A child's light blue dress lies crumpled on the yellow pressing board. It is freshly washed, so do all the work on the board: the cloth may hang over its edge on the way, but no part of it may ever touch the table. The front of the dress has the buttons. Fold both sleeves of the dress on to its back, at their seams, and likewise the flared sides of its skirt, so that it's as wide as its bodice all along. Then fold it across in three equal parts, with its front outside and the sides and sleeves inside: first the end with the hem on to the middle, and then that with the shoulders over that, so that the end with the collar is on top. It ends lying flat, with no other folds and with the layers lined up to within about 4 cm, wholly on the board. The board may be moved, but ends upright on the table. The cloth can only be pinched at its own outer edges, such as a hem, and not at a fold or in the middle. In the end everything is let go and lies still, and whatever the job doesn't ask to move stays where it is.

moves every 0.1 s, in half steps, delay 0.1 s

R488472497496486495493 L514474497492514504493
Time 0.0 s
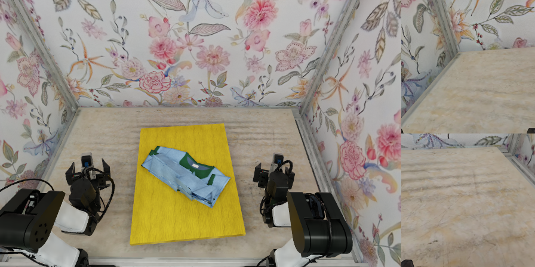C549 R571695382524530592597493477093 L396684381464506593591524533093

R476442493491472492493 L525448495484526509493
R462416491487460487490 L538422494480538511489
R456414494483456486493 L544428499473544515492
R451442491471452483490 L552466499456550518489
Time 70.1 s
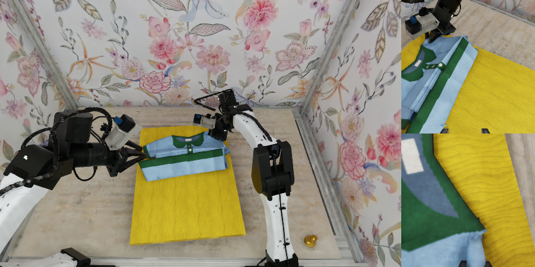C549 R508692419457584534519471594012 L463632353572555543553497415024

L526534554499508502500
L528540565498508503500
L523530552499506502500
L523528552501506503500
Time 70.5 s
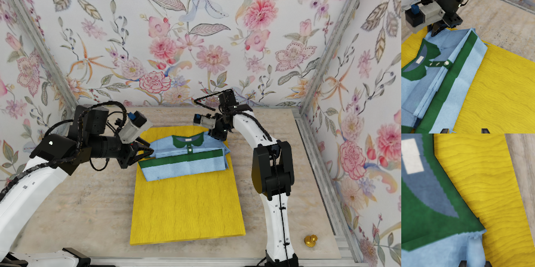C549 R508692419457584534519471594012 L466641362570560540553495415024

L523522555502506501500
L525526566502506501500
L521520558
L520514550504506501500
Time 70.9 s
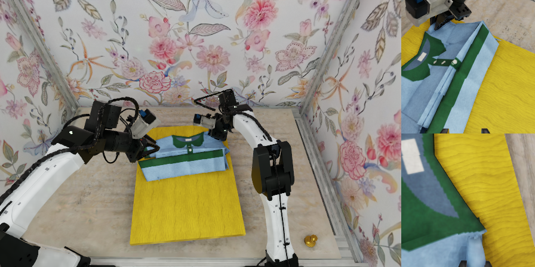C549 R508692419457584534519471594012 L468649370568564537552494415024

L520504542506506499500
L520500542506506499500
L517504538503504499500
L515504532
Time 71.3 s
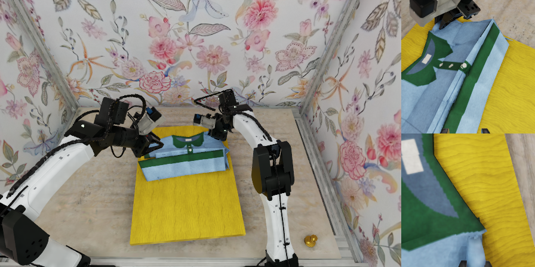C549 R508692419457584534519471594012 L470653376567565536552494415024

L512500525
L511498522504504498500
L510498524
L512498525503504499500
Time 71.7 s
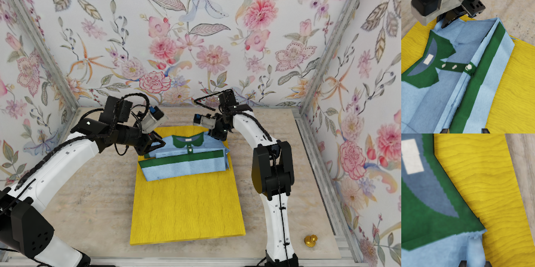C549 R508692419457584534519471594012 L471655379566566535552494415024

L513500523
L511496520
L508496513
L506492509
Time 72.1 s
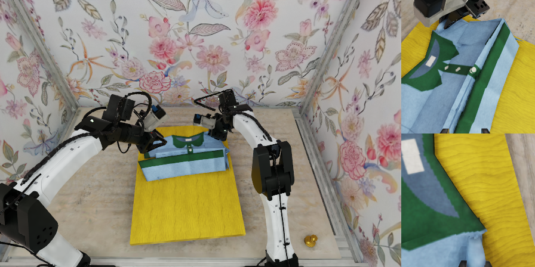C549 R508692419457584534519471594012 L471656382566566535552494415024

L507490507
L507490507
L507490507
L505492506
L505496503
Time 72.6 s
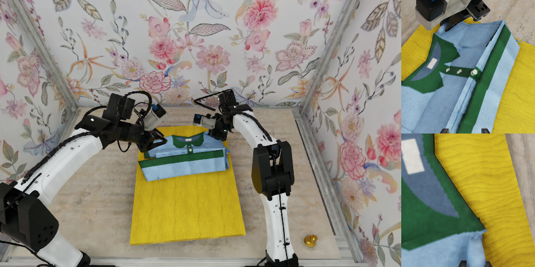C549 R508692419457584534519471594012 L472655382566566536551495414024

hold
hold
hold
hold
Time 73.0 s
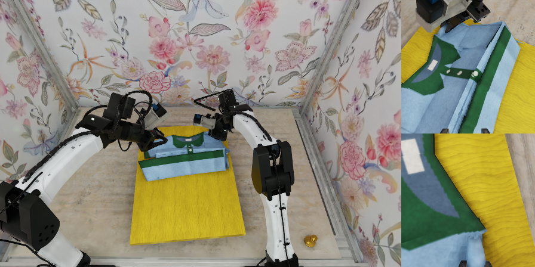C549 R508692419457584534519471594012 L472655383567566535551495414024

hold
hold
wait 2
L493520522502502511500
L484540545504504519500
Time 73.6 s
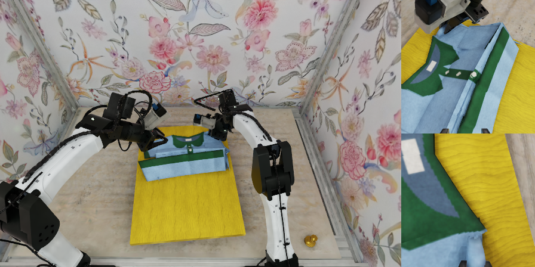C549 R508692419457584534519471594012 L472655383567565535550495414024

L482548548503504524500
L472564549500504532500
L467566548502506536500
L467562552504506537500
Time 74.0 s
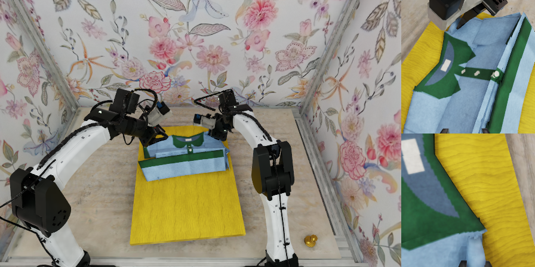C549 R508692419457584534519471594012 L471661392563570535548501412024

L463568555503506538500
L462570552502506540500
L463568547501506537500
L468552529499504530500
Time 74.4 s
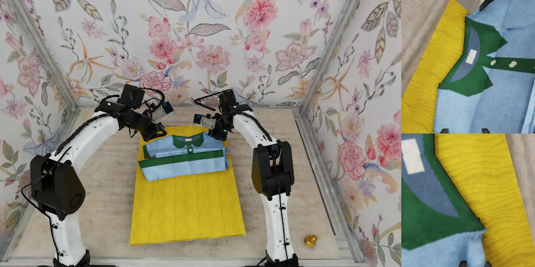C549 R508692419457584534519471594012 L468670402553577535543511411024

L469546520498502528500
L472538517499502526500
L476538518499502523500
L475540515497502522500
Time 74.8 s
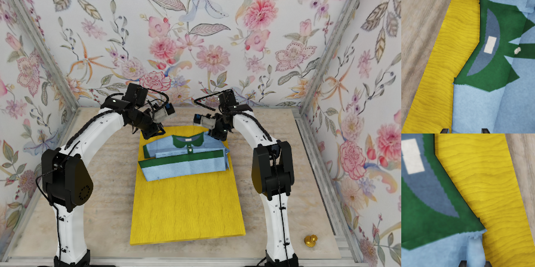C549 R508692419457584534519471594012 L466675408546581536539518410024

L476538510496500519500
L478534507495500518500
L479528505496498517500
L481526506495498514500
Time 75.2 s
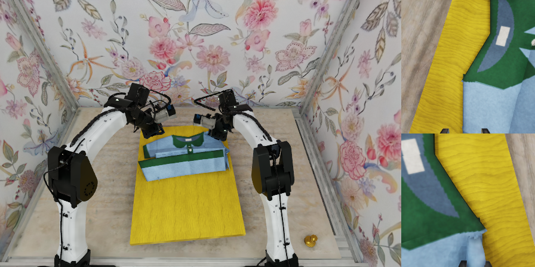C549 R508692419457584534519471594012 L464678411542583536537521409024

L481530504494498515500
L482528502494498515500
L482526498494498513500
L485522494493498510500
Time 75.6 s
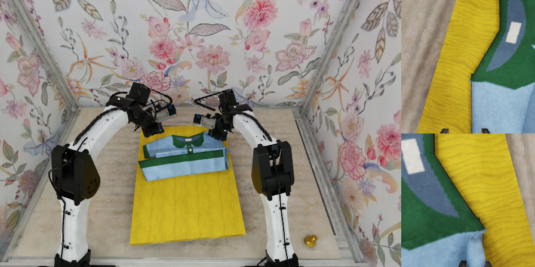C549 R508692419457584534519471594012 L463680413539584537535523409024

L486518493494498508500
L487518491494498508500
L487518491493498507500
L488518492493496507500
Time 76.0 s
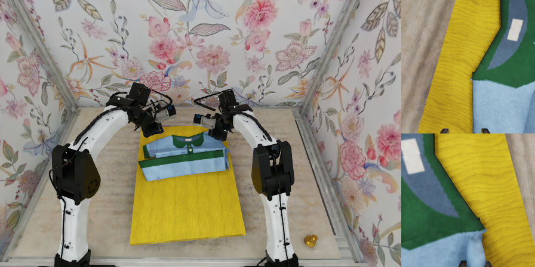C549 R508692419457584534519471594012 L463680413539585537535523409024

L488518492493498507500
L492514494496498507500
L496506495
hold
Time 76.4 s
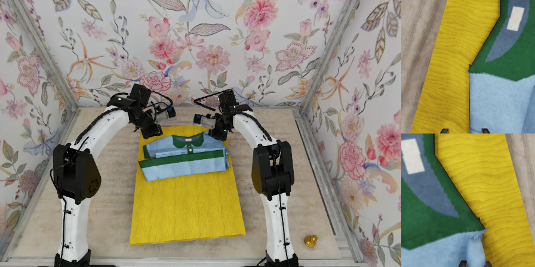C549 R508692419457584534519471594012 L461683413535587535535522409024

hold
L503498499
L503496499
L503496499
L503498499
L503498499
L503498499
L503498499
hold
L508510503
L511524505
L516536508501498498500
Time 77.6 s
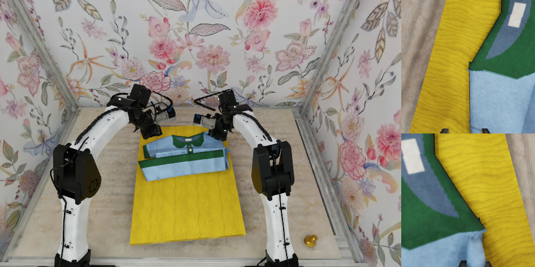C549 R508692419457584534519471594012 L461683413535587535535522409024

L516546508
L514542507
L510540507
L505540506
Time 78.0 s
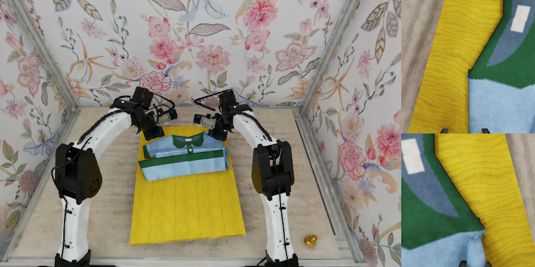C549 R508692419457584534519471594012 L463686414535586536535523409024

L505538503
L503536502
L503536502
L503540499
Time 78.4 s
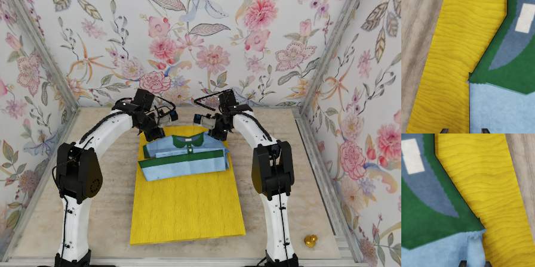C549 R508692419457584534519471594012 L463689414535586536535524410024

L503540499
L503534499
L503528499
L503522499497496501495
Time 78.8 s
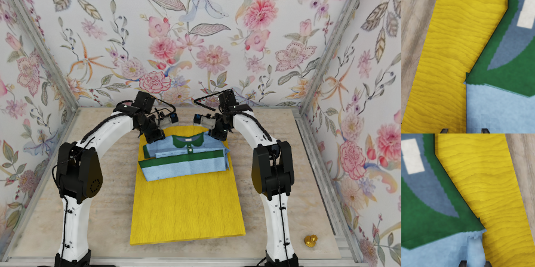C549 R508692419457584534519471594012 L463691414535586536536523410024

L503522499497496501495
L502524497494498501494
L501520498494498501494
L501514498497498501494
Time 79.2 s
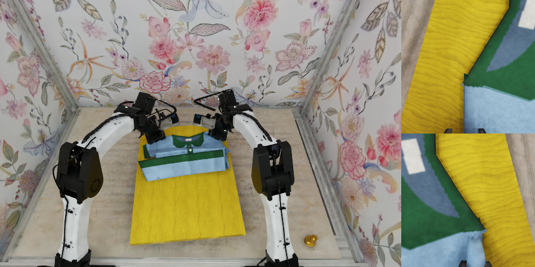C549 R508692419457584534519471594012 L463693414535587536536523410017

L498504499500500500494
L498504499500500500495
L498504499499500502495
L497502498499500502495
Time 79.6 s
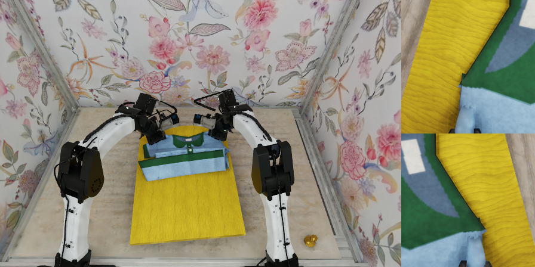C549 R508692419457584534519471594012 L464694414535587536537522410012

L497502498499500502495
L497502498499500502507
hold
hold
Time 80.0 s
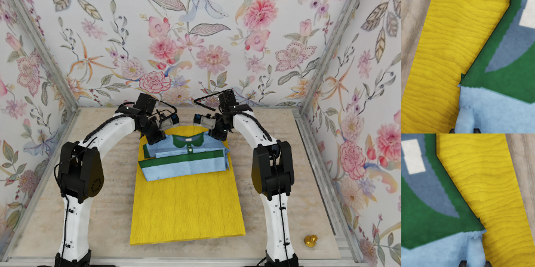C549 R508692419457584534519471594012 L464694414535587536537522410012

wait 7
R501476496507498507500 L498476496511504495500
R502452494513496513500 L497450493522506489500
R503428488518494520500 L498424492534510482500
R500404490525492524500 L502400494541512479500
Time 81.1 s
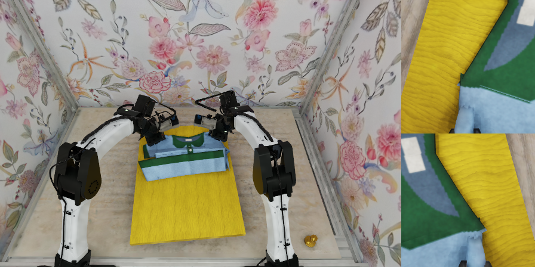C549 R509692418456583535520471594012 L463694412536585538536525410012

R491376492538490526500 L507372504553514478500
R481348496551486528500 L508344513563514475500
R476354508549486524500 L512358518555512479500
R472334513560486522500 L512350515558512482500
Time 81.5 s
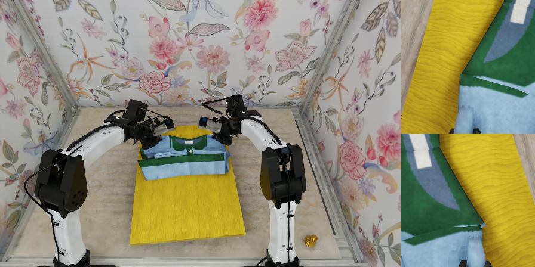C549 R511687413451579537521469593012 L461686408541578548533536413012

R473330508567486519500 L509350508562512484500
R479356503556488517500 L505378503549510488500
R478340497564488517500 L505360496554510488500
R473328489568486517500 L505348489561510488500
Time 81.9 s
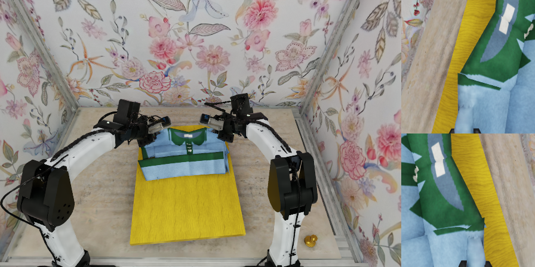C549 R511675411447570548520455587012 L461674407545567559531550420012

R475352488558488515500 L505372486552508492500
R472338474563486514500 L505360475554508491500
R473332462568486514500 L505352465558508493500
R476358464557488512500 L505380467548506494500
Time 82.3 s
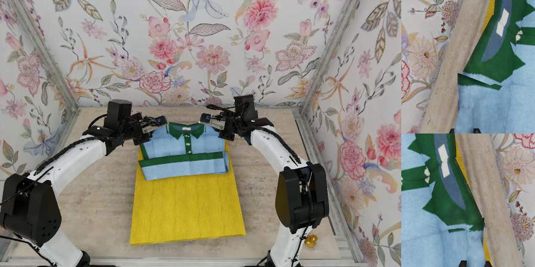C549 R510665407444559558520442579012 L460663403547555569530563428012

R478356458555488511500 L505382457546508493500
R478362454554488510500 L504388452544508492500
R483382447547488510500 L503406449538508494500
R485386437545488509500 L506406438536508493500
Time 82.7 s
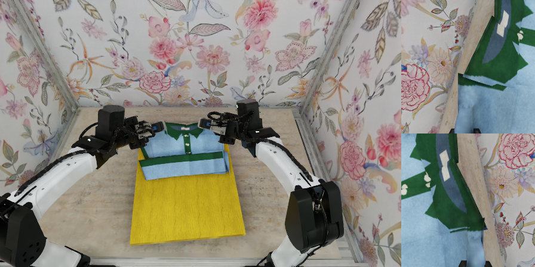C549 R508656399440550563518433572012 L460655395549546574527572436012

R487390431545488509500 L506408431534508492500
R488400429540488508500 L503422432532508493500
R488406424538488509500 L503428427529508493500
R491412421538488509500 L504436423527508492500
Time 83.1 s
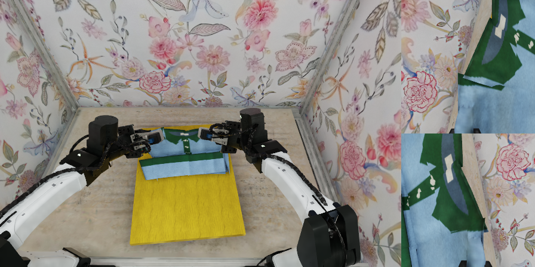C549 R508652387437545564516428567012 L460650384552541575524577441012

R492420427533488508500 L505444428523508491500
R492428422532488507500 L503450425520508492500
R494434421530488506500 L502456422517508492500
R495446422525488505500 L503466425515508496500
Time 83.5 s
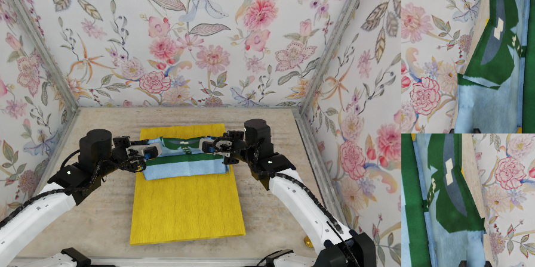C549 R508650375435541563514424564012 L460648372555536575522580445012

R496454420524488504500 L504474423512508496500
R497460418521490505500 L501480423511508495500
R497466423519490504500 L500486430508506496500
R500472422519490504500 L500492430508504496500
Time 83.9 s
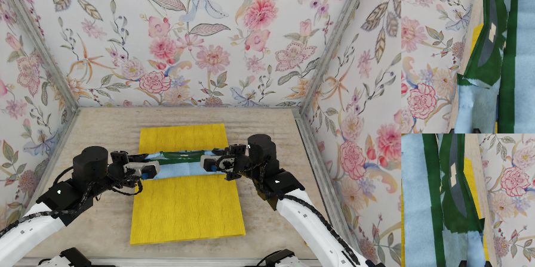C549 R508651362432541561510423563012 L461650358559536572517582445012

R501480423518490502500 L501498428506504495500
R501484431517492504500 L499500434504502493500
R501490431517492504500 L497506437504502491500
R501494431517492504500 L498508438504500491500
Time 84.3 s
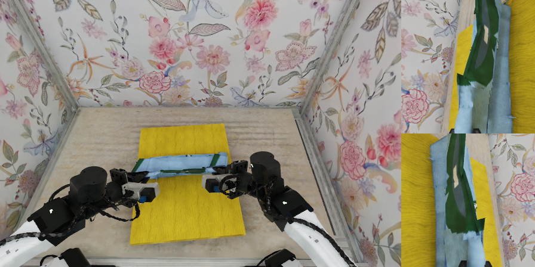C549 R508655350430542558506423563012 L462654346562538569512582444012

R501494438517494504500 L499510444504500491500
R502500441515494506500 L497514447504498491500
R502504443515496506500 L495518451504496491500
R503506449513496506500 L496516456504496491500
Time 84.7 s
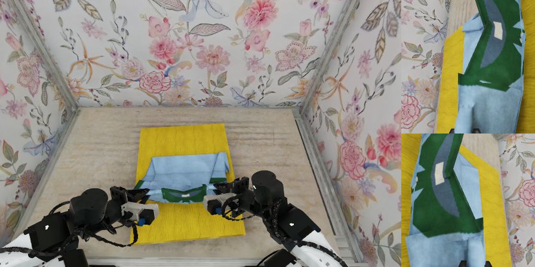C549 R509662339429543555501422563012 L463661334564539566507582444012

R504508452514496507500 L496520459502496489500
R505510453514498507500 L497522462502494489500
R501502462516498508500 L497514469503494488500
R502506465514498507500 L499518470503494488500
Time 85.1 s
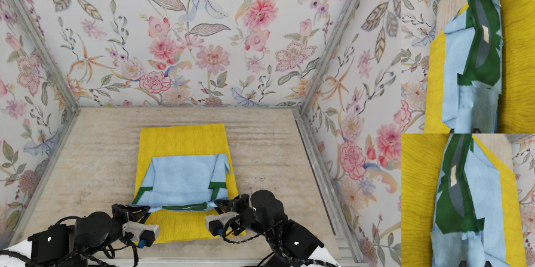C549 R509671329428546552495422563012 L464671325565542563501583444012

R503512468514498507500 L499522470503494488500
R501498477515498510500 L499508480502494487500
R502498479515500510500 L500506483502494487500
R501494484515500510500 L501502488501494484500
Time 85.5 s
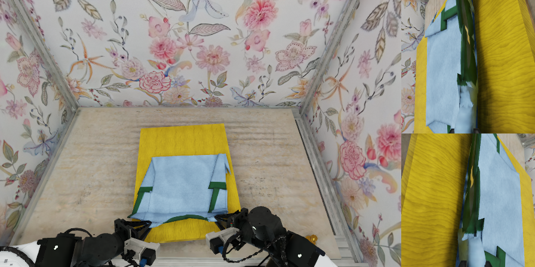C549 R510680323428549549490422562012 L463680319565544562496583445012

R499498480515498510500 L505510482500498486500
R498486492512500511500 L505498489498496484500
R498480496512502511500 L509488494498496482500
R496476499513502513500 L509488494500496483500
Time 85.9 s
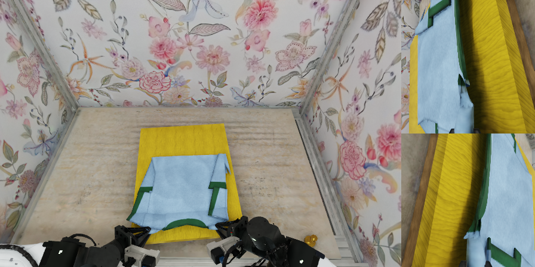C549 R511686319429551548485422560012 L463685316564545562493584446012

R493480496513500513500 L511494491497498486500
R494478498512500515500 L513492492497498486500
R491472499512500515500 L513488495497496483500
R491470499510500517500 L512488493497498483500
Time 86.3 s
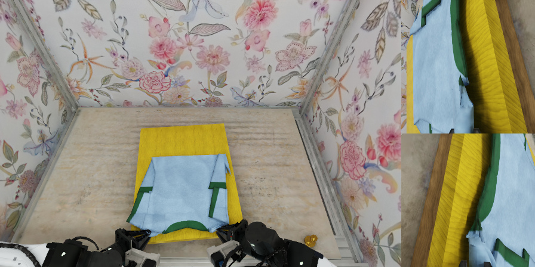C549 R511689317430552549482421559012 L462689315563547562491584446012

R491474496509500516500 L513486492497498483500
R492476497509500516500 L514486493497498483500
R491474499507500514500 L513482495497498483500
R492472502507502514500 L514480497497498483500
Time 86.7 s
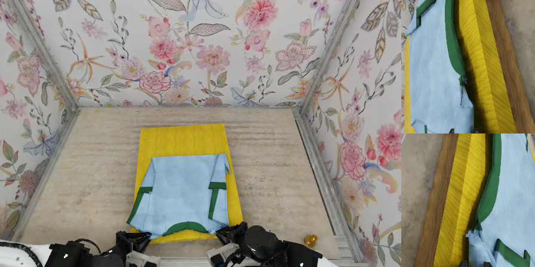C549 R511690316429551549481420557012 L462691314563547562490584447012

R492470502504500515500 L511478498497498483500
R492472502504500515500 L511480498496498485500
R492470502504500515500 L512480496496498485500
R492470502504500515500 L512480496494498484500
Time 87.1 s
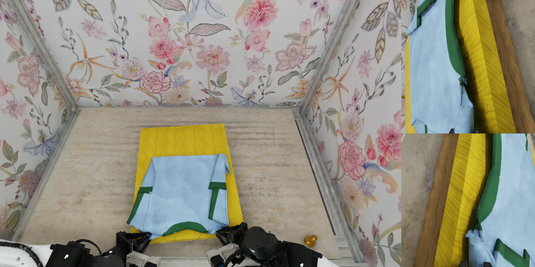C549 R511690316430551550482420556012 L462691314563546562490584447012

R492472502504500515500 L511480498496498485500
R492476502504500512500 L510482500498498489500
R493480503503500509500 L507484500498500492500
R493484503503500507500 L504488501
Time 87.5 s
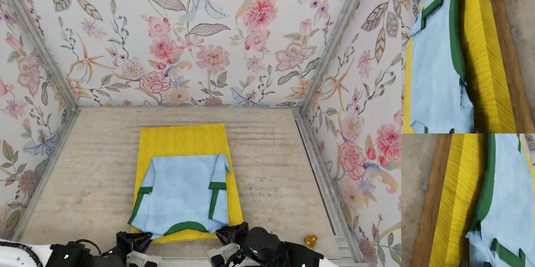C549 R511689316428548550485419556012 L464689313565544562494584446012

R494484501503500507500 L503490499
R494486501503500507500 L501494498
R497490501
R497492501
